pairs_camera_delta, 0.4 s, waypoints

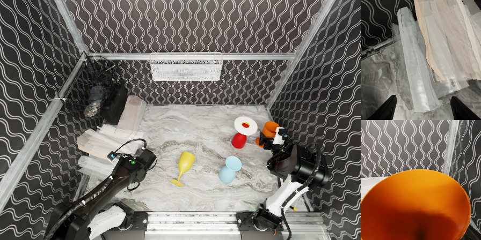R 507 81 957, 3 -69 73, 100 6 1, 95. L -278 235 801, -62 11 78, 54 -65 53, 70. Camera 908, 0 -63 -78

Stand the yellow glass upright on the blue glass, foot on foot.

R: position x=-2 y=+23 z=-54 rotation rx=+2.0 ry=+0.6 rz=-0.9 grip=+1 | L: position x=+52 y=-16 z=-21 rotation rx=-7.3 ry=+9.3 rz=+8.6
